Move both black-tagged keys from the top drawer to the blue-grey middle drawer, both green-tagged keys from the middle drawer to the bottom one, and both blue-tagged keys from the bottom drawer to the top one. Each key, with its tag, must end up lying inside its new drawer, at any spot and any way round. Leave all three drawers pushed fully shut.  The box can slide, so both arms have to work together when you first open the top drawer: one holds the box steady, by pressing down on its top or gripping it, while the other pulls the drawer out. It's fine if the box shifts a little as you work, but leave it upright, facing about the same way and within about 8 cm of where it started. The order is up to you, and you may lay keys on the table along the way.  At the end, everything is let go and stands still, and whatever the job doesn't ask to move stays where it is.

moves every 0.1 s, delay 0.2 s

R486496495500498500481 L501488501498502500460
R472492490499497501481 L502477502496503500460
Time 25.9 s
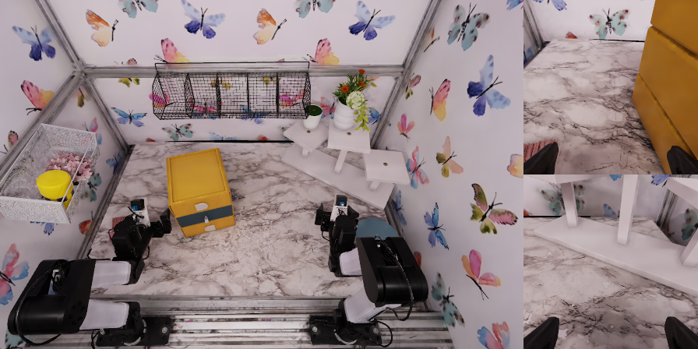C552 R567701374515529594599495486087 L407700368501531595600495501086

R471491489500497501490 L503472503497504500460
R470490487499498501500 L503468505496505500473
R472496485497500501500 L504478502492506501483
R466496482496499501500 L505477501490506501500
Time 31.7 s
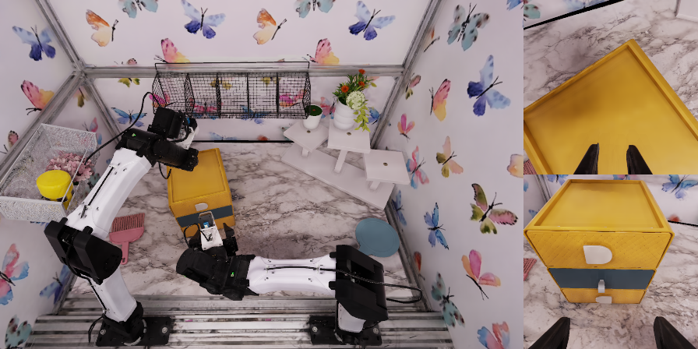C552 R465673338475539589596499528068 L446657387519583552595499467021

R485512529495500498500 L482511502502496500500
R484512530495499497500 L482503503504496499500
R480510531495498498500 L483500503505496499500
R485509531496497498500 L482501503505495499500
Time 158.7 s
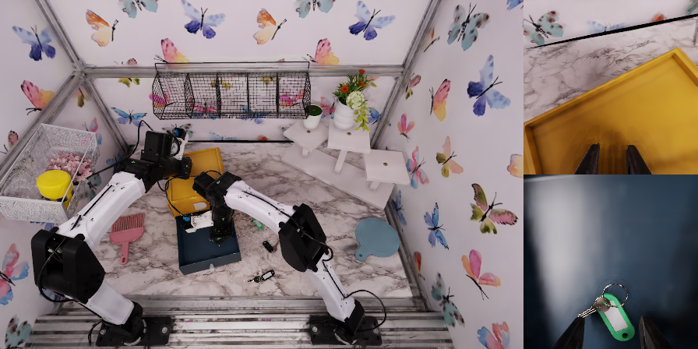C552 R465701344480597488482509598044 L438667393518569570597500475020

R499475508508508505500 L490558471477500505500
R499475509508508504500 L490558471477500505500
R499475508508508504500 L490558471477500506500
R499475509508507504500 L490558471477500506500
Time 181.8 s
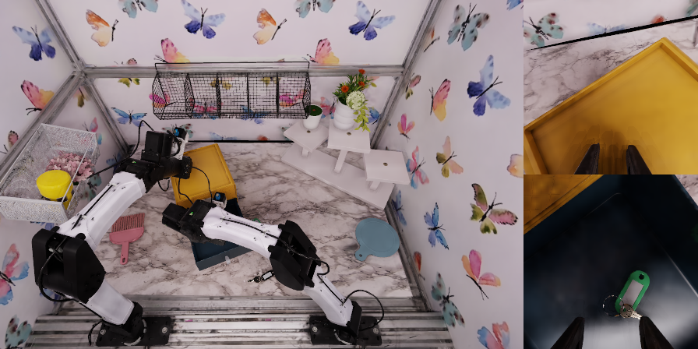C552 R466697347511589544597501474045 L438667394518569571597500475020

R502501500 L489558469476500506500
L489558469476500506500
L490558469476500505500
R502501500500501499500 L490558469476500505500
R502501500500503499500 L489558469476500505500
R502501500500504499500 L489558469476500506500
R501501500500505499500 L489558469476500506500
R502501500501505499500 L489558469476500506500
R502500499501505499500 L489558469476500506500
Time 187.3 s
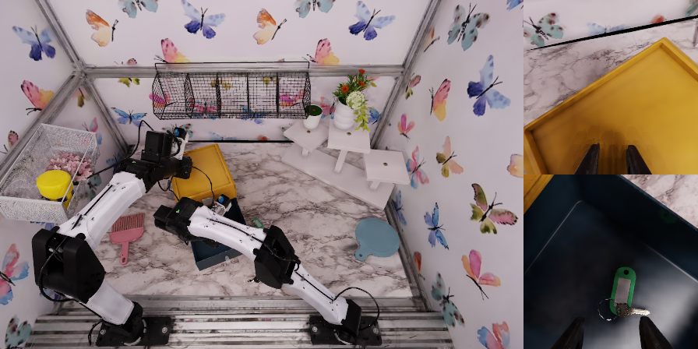C552 R467698346527587541584500445045 L438667394518569571597500475020

R505502503501502499495 L490558469476500505500
R509503506503503498495 L489558469476500506500
R512504508503504497495 L489558469476500506500
R512503509504504498495 L489558469476500506500
R508498510504504500495 L490558469476500505500
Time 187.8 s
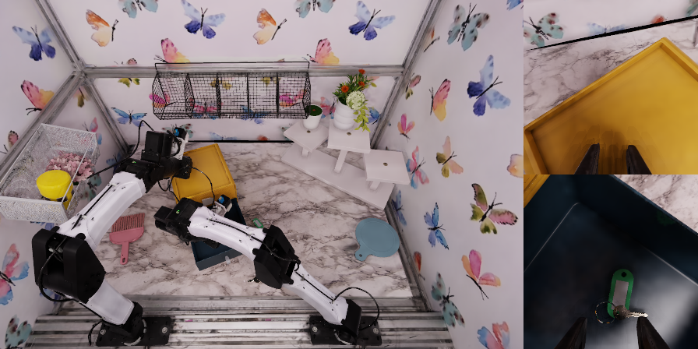C552 R469699347530586542583498445040 L438667394518569571597500475020

R508498510504504501495 L490558469476500505500
R507495511504504502500 L490558469476500505500
R509496511504504501500 L489558469476500506500
R509495512504504501500 L489558469476500506500
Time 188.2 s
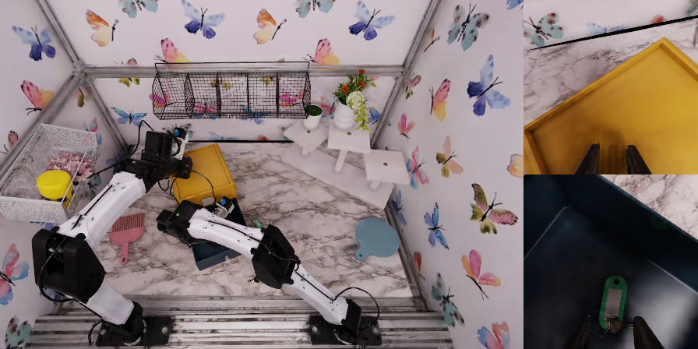C552 R470701347534584543582496443034 L438667394518569571597500475020

R507494510504503502500 L489558469476500506500
R505493508503503503500 L490558469476500505500
R504492507502502503500 L490558469476500505500
R502490507502502504500 L490558469476500505500
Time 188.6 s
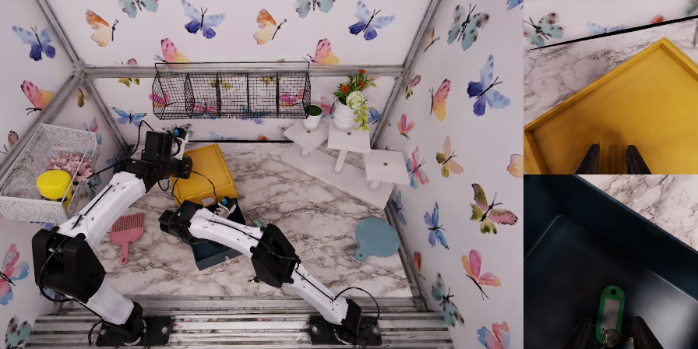C552 R472702348536582544581496442033 L438667394518569571597500475020

R503490507502502504500 L489558469476500506500
R502490507502502504500 L489558469476500506500
R502490506502502504500 L489558469476500506500
R503489506502502503500 L490558469476500505500
R503490506502502503500 L490558469476500505500
R503489506502502503500 L490558469476500505500
R503489506502502503500 L489558469476500506500
R503490506502502503500 L489558469476500506500
R503490506502501503500 L489558469476500506500
R503490506502501503500 L490558469476500505500
R503490506501501503500 L490558469476500505500
R503490506501501503500 L490558469476500505500
R503490505501501503500 L489558469476500506500
R503490505501501503500 L489558469476500506500
R503490505501501503500 L489558469476500506500
R503490505501501503500 L490558469476500505500
R503490505501501503500 L490558469476500505500
R502490505501501503500 L489558469476500505500
R501490504501501503500 L489558469476500506500
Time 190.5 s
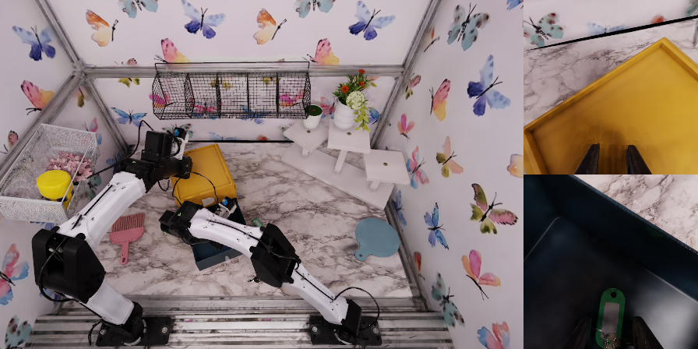C552 R473702349536582544581496441033 L438667394518569571597500475020

R500493502 L489558469476500506500
R499495500 L489558469476500506500
R499495500 L489558469476500505500
R499495500 L490558469476500505500
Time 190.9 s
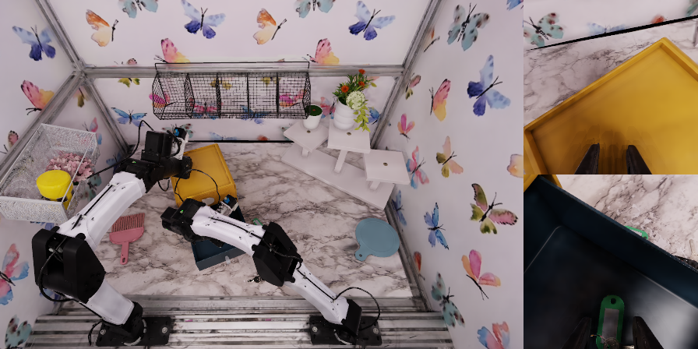C552 R473701350536582544580498440033 L438667394518569571597500475020

R501499501501500502507 L490558469476500506500
R502501503501500502507 L489558469476500506500
R503503504501500502505 L489558469476500506500
R502503506 L490558469476500505500
R501502505 L490558469476500505500
R499502504 L490558469476500506500
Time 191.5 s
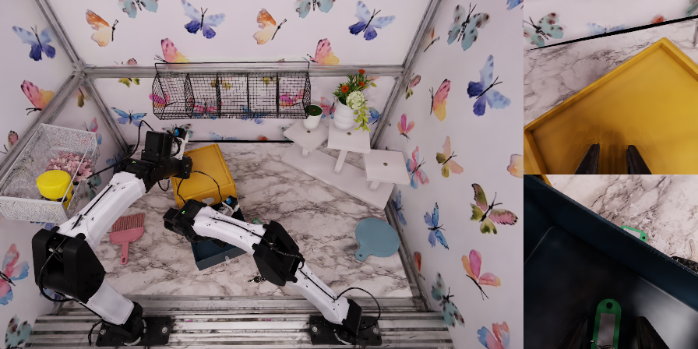C552 R475703350536582544579498439040 L438667394518569571597500475020

R498504503 L489558469476500506500
R498503502 L489558469476500506500
R499503501 L490558469476500505500
R499503501 L490558469476500505500
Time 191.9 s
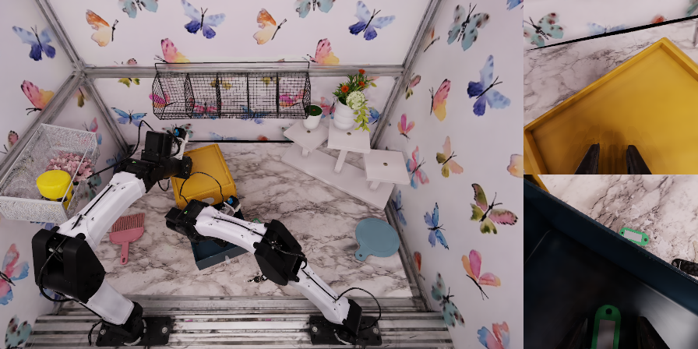C552 R475703351535582545579499439040 L438667394518569571597500475020

R499503500 L490558469476500505500
R499503500 L489558469476500506500
R499503500 L489558469476500506500
R499503500 L489558469476500506500
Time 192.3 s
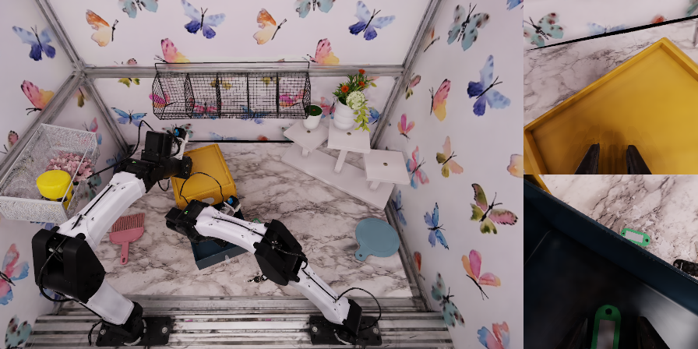C552 R475703352535582546579500439040 L438667394518569571597500475020

R499503500 L490558469476500505500
R499503500 L490558469476500505500
R499503499 L490558469476500505500
R499503499 L489558469476500506500
R500503498 L489558469476500506500
R500503498 L489558469476500506500
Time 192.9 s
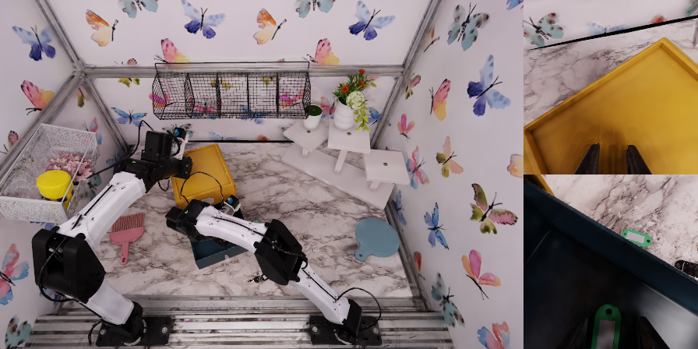C552 R475703352534582546580500440040 L438667394518569571597500475020

R500503498 L489558469476500505500
R500503498 L490558469476500505500
R500502498 L490558469476500506500
R500502498 L489558469476500506500
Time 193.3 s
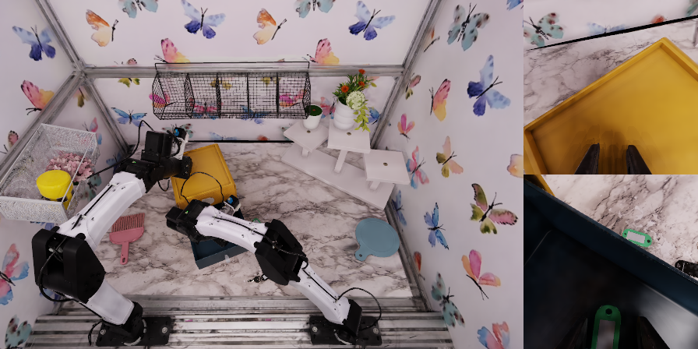C552 R475703352534582546580501440040 L438667394518569571597500475020

R500502498 L490558469476500506500
R500502498 L490558469476500505500
R500502498 L490558469476500505500
R500502498 L490558469476500505500
R500502498 L490558469476500506500
R500502498 L489558469476500506500
R500502498 L489558469476500506500
R500502499 L490558469476500505500
R500502498498500499495 L490558469476500505500
R500502499498500500495 L490558469476500505500
R500502499499500499495 L489558469476500506500
R501502499499500499495 L489558469476500506500
R501502499499500499495 L489558469476500506500
R501502499499500499495 L490558469476500505500
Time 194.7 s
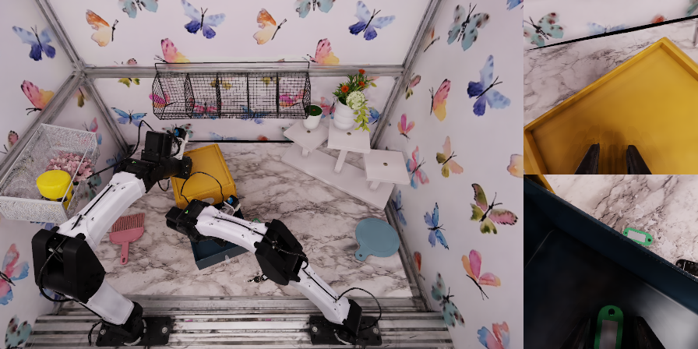C552 R474703352534582546580501440034 L438667394518569571597500475020

R501502499499500499495 L490558469476500505500
R502502499499500498495 L490558469476500505500
R502502499499500498495 L489558469476500506500
R502502499499500498495 L489558469476500506500
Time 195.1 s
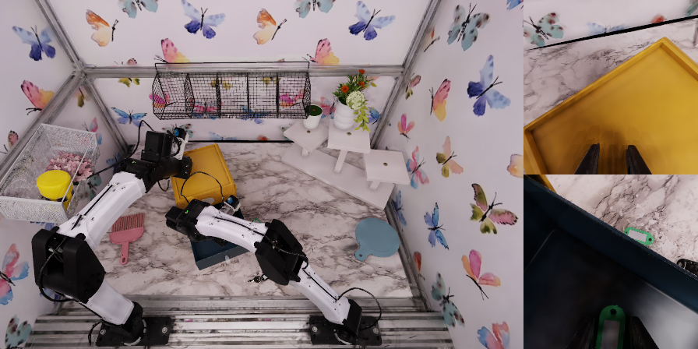C552 R474703352533582546580501440028 L438667394518569571597500475020

R502502499499500498495 L490558469476500506500
R502501499499500498495 L490558469476500505500
R502501499499500498495 L490558469476500505500
R502501499499500498495 L490558469476500505500
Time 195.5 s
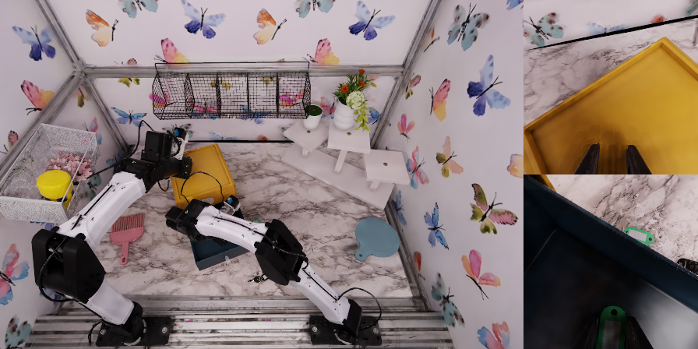C552 R474703352533583546580501440022 L438667394518569571597500475020

R497485494503500504495 L490558469476500505500
R492469489507500509508 L489558469476500506500
R487449484511501515500 L489558469476500506500
R480430480515501522500 L489558469476500506500
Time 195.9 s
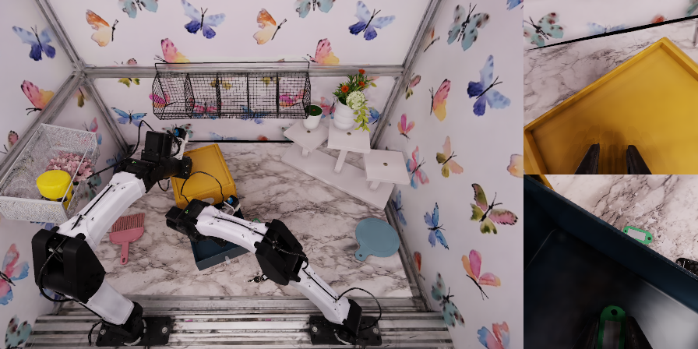C552 R474703352533583545580501440022 L438667394518569571597500475020

R487422488515496523500 L490558469476500505500
R498423500514491520500 L490558469476500505500
R514446519510487511500 L490558469476500505500
R520466532506484504500 L489558469476500506500
